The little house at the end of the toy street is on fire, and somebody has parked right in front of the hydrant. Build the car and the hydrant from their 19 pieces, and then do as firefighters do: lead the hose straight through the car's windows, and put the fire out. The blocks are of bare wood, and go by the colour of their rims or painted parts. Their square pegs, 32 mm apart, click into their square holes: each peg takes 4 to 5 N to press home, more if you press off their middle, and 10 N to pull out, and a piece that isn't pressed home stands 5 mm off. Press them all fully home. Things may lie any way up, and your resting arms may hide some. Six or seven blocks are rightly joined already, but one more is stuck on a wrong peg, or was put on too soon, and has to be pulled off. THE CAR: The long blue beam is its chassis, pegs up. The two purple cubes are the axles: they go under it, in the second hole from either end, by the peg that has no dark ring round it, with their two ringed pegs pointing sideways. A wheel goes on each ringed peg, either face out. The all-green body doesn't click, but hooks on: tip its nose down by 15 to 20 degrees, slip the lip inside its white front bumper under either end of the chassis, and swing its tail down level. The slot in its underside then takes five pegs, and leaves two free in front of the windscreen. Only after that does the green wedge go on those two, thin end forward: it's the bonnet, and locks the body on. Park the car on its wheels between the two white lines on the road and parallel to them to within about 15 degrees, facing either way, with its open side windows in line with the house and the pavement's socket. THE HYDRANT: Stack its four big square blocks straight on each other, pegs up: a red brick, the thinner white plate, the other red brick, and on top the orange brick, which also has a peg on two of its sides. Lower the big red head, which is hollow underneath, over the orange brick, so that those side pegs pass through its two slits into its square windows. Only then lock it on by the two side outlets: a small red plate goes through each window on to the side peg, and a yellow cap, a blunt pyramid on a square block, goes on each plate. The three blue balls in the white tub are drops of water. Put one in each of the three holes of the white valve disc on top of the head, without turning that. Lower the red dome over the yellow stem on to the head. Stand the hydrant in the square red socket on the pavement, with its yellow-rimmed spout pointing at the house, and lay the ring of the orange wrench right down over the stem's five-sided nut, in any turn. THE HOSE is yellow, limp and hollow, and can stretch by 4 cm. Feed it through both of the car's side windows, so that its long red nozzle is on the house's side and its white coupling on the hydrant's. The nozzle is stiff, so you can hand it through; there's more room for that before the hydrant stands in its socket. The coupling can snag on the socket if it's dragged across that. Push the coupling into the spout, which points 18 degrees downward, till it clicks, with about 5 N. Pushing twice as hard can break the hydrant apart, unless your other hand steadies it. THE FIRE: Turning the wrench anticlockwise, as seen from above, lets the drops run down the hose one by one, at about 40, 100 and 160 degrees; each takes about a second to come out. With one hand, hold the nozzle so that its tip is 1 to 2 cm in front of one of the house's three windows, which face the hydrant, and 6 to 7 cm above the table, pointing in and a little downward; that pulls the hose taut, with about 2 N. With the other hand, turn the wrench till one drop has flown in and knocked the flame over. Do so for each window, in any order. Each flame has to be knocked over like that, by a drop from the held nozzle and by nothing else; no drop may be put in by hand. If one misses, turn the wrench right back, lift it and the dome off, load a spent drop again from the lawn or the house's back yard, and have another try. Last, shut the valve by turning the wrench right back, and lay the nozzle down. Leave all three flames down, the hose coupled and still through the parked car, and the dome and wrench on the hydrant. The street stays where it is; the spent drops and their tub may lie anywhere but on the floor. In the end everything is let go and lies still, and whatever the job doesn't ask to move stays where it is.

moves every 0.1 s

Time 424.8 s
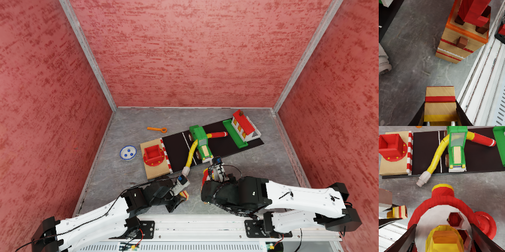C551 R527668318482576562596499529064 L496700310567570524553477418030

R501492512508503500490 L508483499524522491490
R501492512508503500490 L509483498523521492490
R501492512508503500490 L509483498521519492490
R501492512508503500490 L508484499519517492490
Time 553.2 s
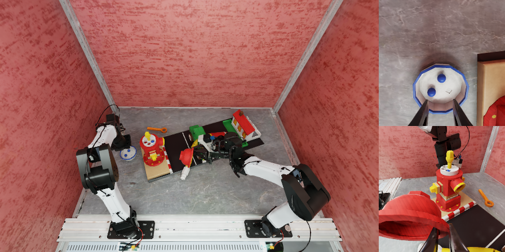C551 R503672355403519518519499598013 L413708378499598520596495528030

L500498502
L500498501
L500498501
hold
L500498501
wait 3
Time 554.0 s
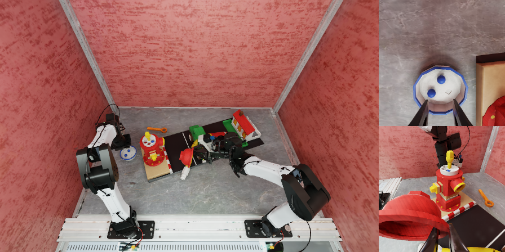C551 R503672355403519518519499598013 L413707379499598521596494528030

hold
L501501498
L500501498
L500507500
L501512501
L500519503
L500522504
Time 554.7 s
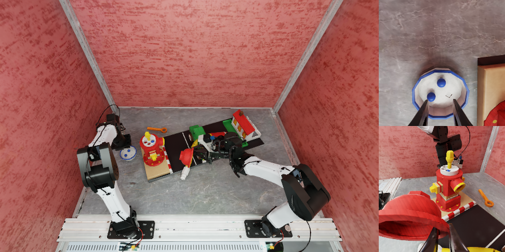C551 R503672355403519518519499598013 L413709380500598521596494528030

L501523503
L502521501
L502517501
L502515501
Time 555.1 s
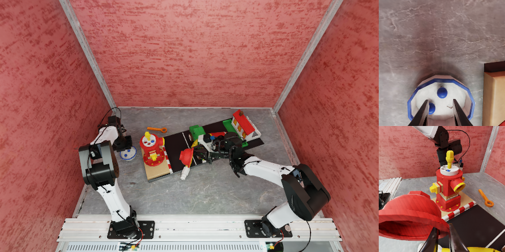C551 R503672355403519518519499598013 L413714381500598521596494528030

L502514501
L503513499
L503514498
L503515498
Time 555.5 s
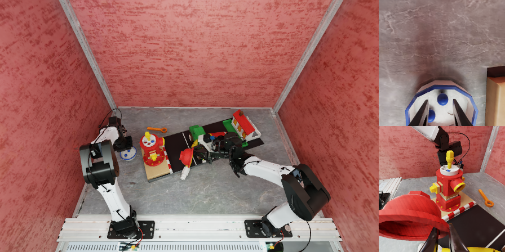C551 R503672355403519518519499598013 L412716382499598522596494528030

L503513498
L504511497
L504508497
L504507497
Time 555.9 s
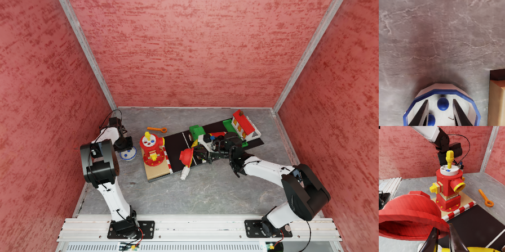C551 R503672355403519518519499598013 L412717382499598522596494528030

L503507496
L503507496
L503507496
L504507496
L504507496
L503506496
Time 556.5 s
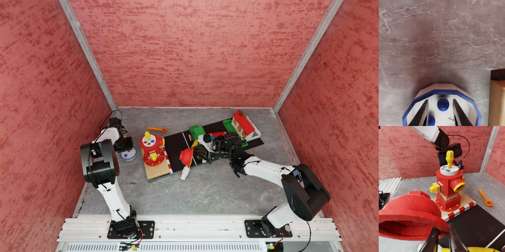C551 R503672355403519518519499598013 L412718382499598522596494528030

L502505497
L502505497
L502505497
L502505497
L502505497
L502504497
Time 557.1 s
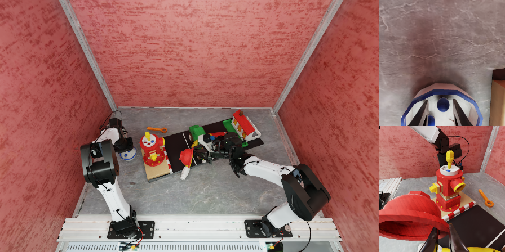C551 R503672355403519518519499598013 L413719381500598521596494529030

L501502498
hold
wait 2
L501500500500500500495
L501500500500500500495
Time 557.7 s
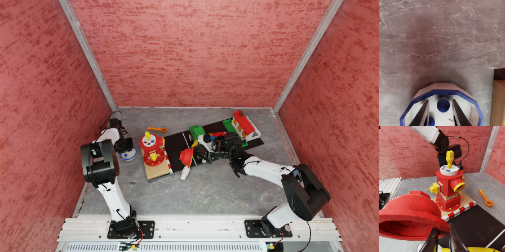C551 R503672355403519518519499598013 L413719381500598521596494529029

L501500500500500500492
L501500500500500500492
L501500500500501500492
L501500500500501500492
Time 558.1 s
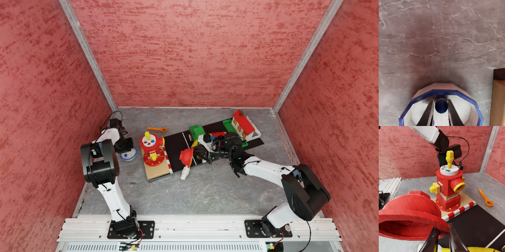C551 R503672355403519518519499598013 L413719381500598521596494529016

L500500500500500500493
L500500500500500500494
L500500500500500500495
L500500500500500500495
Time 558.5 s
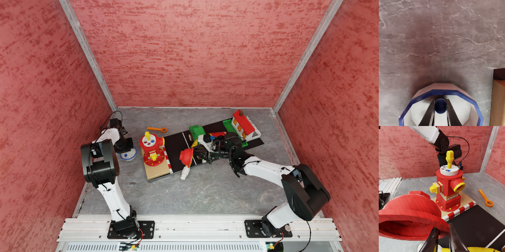C551 R503672355403519518519499598013 L413719381500598521596494529014

L500500500500500500506
hold
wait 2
L500487500501501500500
L500474499
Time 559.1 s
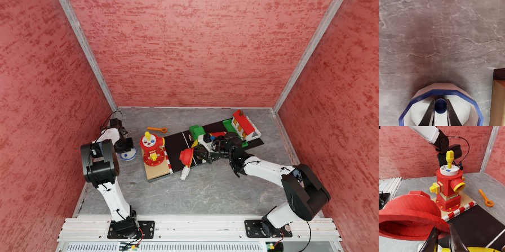C551 R503672355403519518519499598013 L413719381500598521596494529014

L505455497502503501500
L509437495504504502500
L515421494507506503500
L520415490508507503500
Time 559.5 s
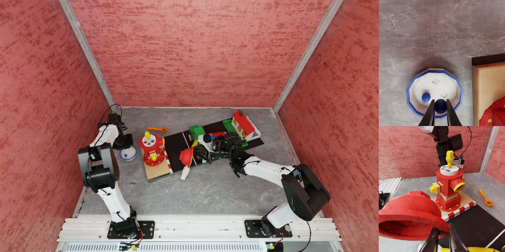C551 R503672355403519518519499598013 L416705380500597523596494526014

L521417485507507503500
L522422481505507503500
L522425479504507503500
L522426478504507503500
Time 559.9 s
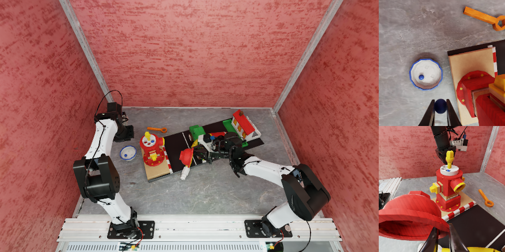C551 R503672355403519518519499598013 L424682378500595530598494518014

L522427476504507503500
L523427474504506503500
L529437469503506504500
L535447465503505504500
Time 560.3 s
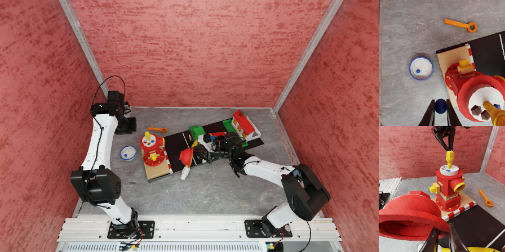C551 R503672355403519518519499598013 L434663374501593536599495509014

L537470462502504503500
L534485464503502503500
L520493473503499502500
L516500480503498502500
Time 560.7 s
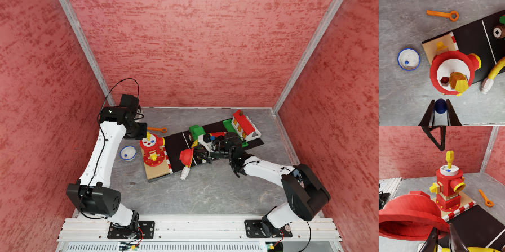C551 R503672355403519518519499598013 L447659364502593536600497503014

L513501488505498502500
L512501490505498502500
L511499494507499501500
L507496499508498501500
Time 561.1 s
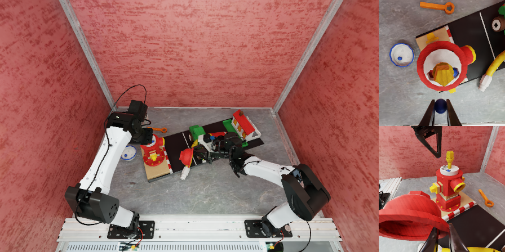C551 R503672355403519518519499598013 L452663361501594534600498502014

L504498500507498501500
L503496502507498501500
L500496504507498501500
L497495505507498501500
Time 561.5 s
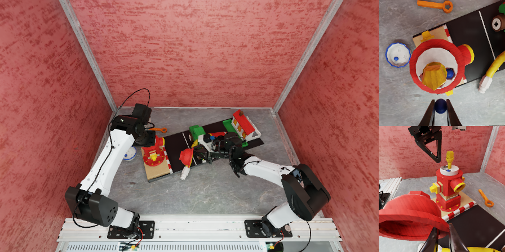C551 R503672355403519518519499598013 L454666360501594535600498502014

L496495506506499501500
L496495506506499501500
L496493505506499501500
L496493504505499501500
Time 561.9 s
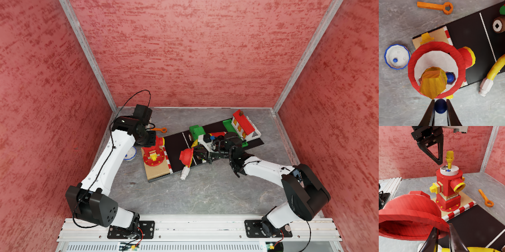C551 R503672355403519518519499598013 L454668362501593537600498502015

L496491503505499501500
L496491502505499501500
L496491501505499501500
L495491501504499501500
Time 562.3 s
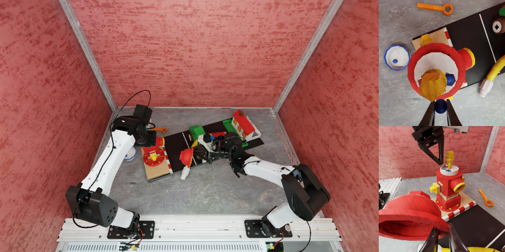C551 R503672355403519518519499598013 L454668362501593537600498502015

L495491501504499501500
L495490501504499501500
L496490501504500501500
L496490501504500501500
L496490501504500501500
L496490501504500501500
L496490501504499501500
L496490501504499501500
L497491501504500500500
L497492501504500500500
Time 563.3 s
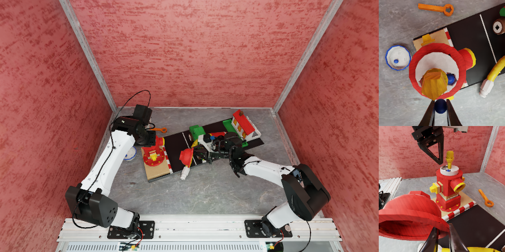C551 R503672355403519518519499598013 L454668362500593538600499503015

L498492501504500500500
L498493501503500500500
L498494500
L498495501
L498495501
L498495500
L498495501
L498495500
L498495501
L498495501
L497499503
L497502504502499501500
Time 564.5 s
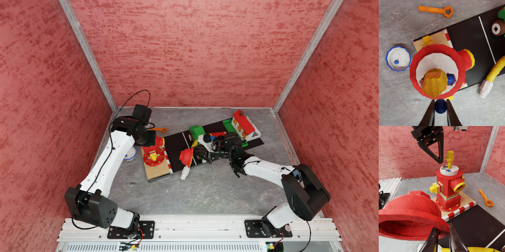C551 R503672355403519518519499598013 L454667362500592539600499503015

L497503505
L497505505
L497506506
L497506505
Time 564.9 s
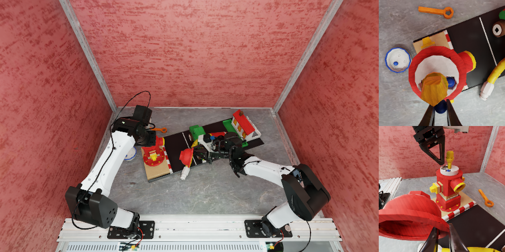C551 R503672355403519518519499598013 L454669363500592540600499503015

L497505506
L497505506
L497506506
L496507505
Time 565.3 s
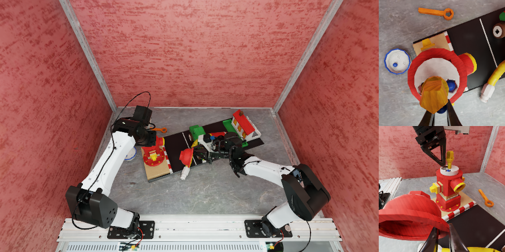C551 R503672355403519518519499598013 L454669364500591540600498503015

L497505504
L497504504
L497504503
L497504503
L497504502
L497504502
L497504502
L497504502
L497504502
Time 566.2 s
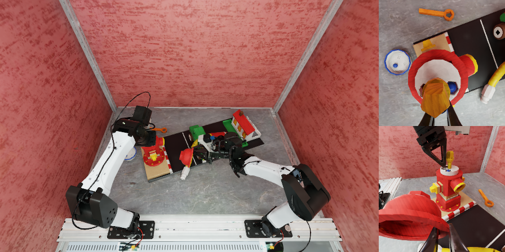C551 R503672355403519518519499598013 L454670364500591541600498503015

L498504502
L499503502
L499501501
hold
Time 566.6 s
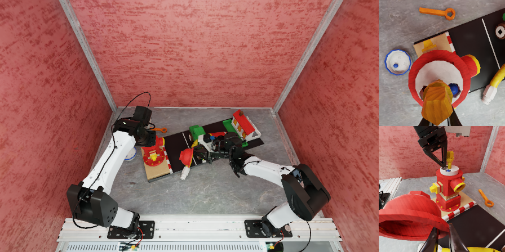C551 R503672355403519518519499598013 L453671365500592540600499503015

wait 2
L500501501
L500502501
L500501501
hold
L500499500
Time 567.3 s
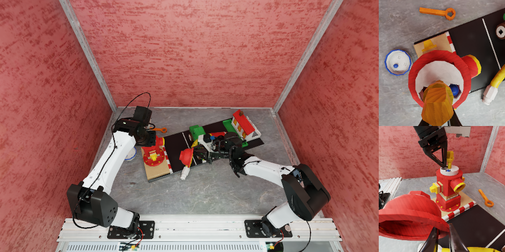C551 R503672355403519518519499598013 L453671365499591540600499503015

hold
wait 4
L500499500500500500514
L500499500500500500509
L500499500500500500505
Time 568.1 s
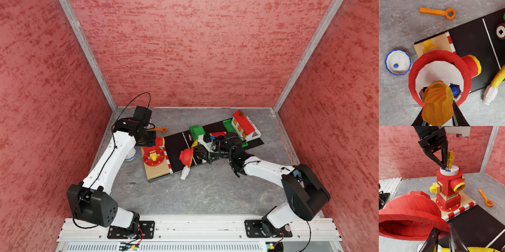C551 R503672355403519518519499598013 L453671365499591540600499503025

hold
hold
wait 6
L500486495
L500474490
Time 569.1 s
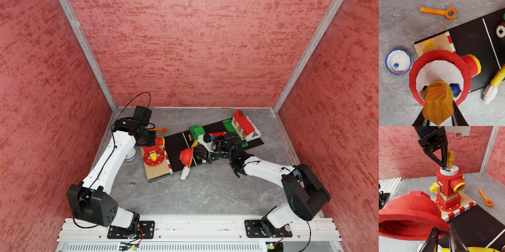C551 R503672355403519518519499598013 L453671365499592540600499503024

L501457485
L501448480
L487465489
L474487498496500501500
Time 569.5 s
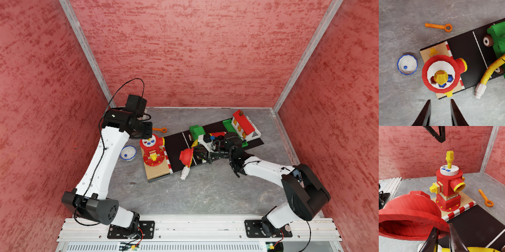C551 R503672355403519518519499598013 L451652364499589546600499504024

L464507507493500501500
L476510506494502500500
L480503509497504499506
L478499509500505499506
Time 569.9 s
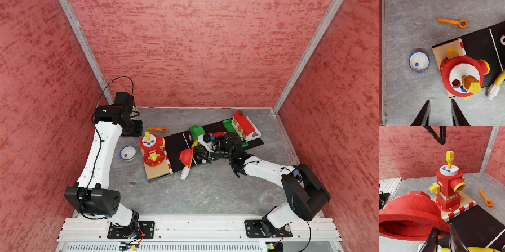C551 R503672355403519518519499598013 L441655366496592540600501507026

L469497513501504498500
L476499510500504499500
L478500512499507500500
L477500513498510502500
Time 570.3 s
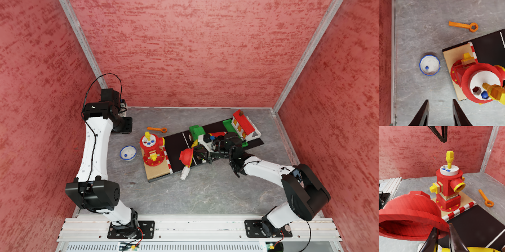C551 R503672355403519518519499598013 L428655370495592540600502507029

L482500510498509501500
L479506509495512505500
L481510507491517508500
L478517508489520510500
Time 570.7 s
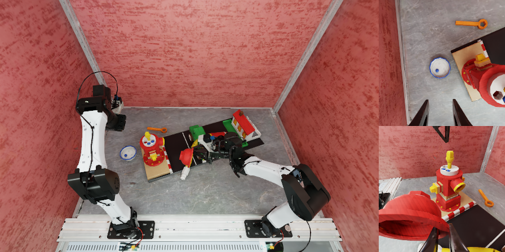C551 R503672355403519519519499598013 L420656374493593536600509496029

L476524507487522511500
L482533503485523511500
L487535502485523511500
L493537500485524510500
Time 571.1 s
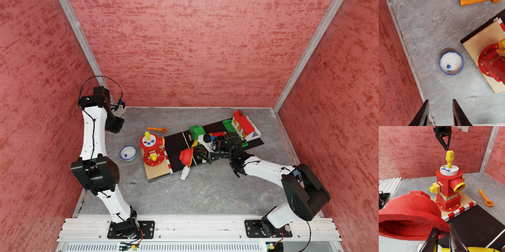C551 R503672355403519519519499598013 L413666376489596524595517475029

L496541498485523509500
L499544499484524507500
L500545501484523506500
L502544502485524505500
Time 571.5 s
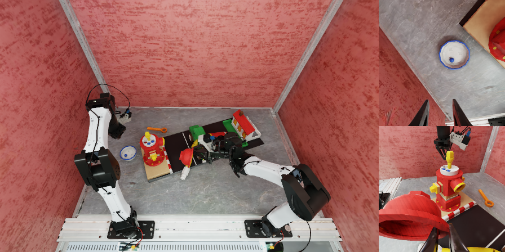C551 R503672355403519519519499598013 L411678375486598510586518452029

L504545501485524504500
L504544499484524502500
L504543499484524501500
L504542499484522500500
